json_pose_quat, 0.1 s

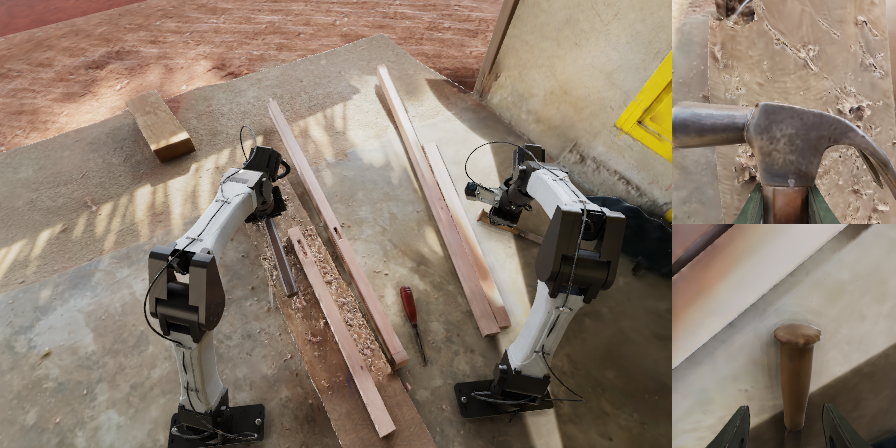R 436 -431 78, 27 -5 -96, 81 -53 26, 49. L 471 195 140, 41 10 -91, 27 -96 2, 27. Camera -95 42 892, 56 -3 -83, -9 -100 -3
{"right": {"position": [0.436, -0.431, 0.078], "rotation": [0.089, 0.869, 0.474, 0.108], "gripper": 0.049}, "left": {"position": [0.471, 0.195, 0.140], "rotation": [0.021, -0.967, -0.136, -0.216], "gripper": 0.027}}

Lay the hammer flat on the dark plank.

{"right": {"position": [0.434, -0.441, 0.092], "rotation": [0.107, 0.865, 0.476, 0.116], "gripper": 0.050}, "left": {"position": [0.477, 0.198, 0.144], "rotation": [0.030, -0.959, -0.148, -0.239], "gripper": 0.017}}
